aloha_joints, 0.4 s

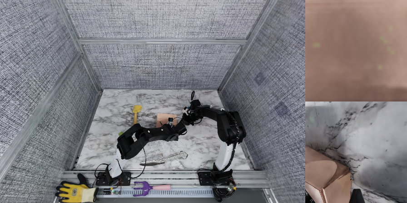R joints 10 114 71 -35 -37 19, 364 -140 22, 5 61 -79, -9 -79 -61, 0. L joints -59 119 79 -34 -22 -49, 278 -44 15, 46 -4 -88, -12 -99 -1, 78. Camera -124 72 881, 64 0 -77, 0 -100 0
[-1.037, 2.076, 1.383, -0.585, -0.384, -0.863, 0.84, 0.168, 1.992, 1.234, -0.618, -0.643, 0.333, 0.00]

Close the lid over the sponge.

[-1.025, 2.076, 1.390, -0.588, -0.391, -0.864, 0.84, 0.168, 1.992, 1.234, -0.624, -0.643, 0.333, 0.00]
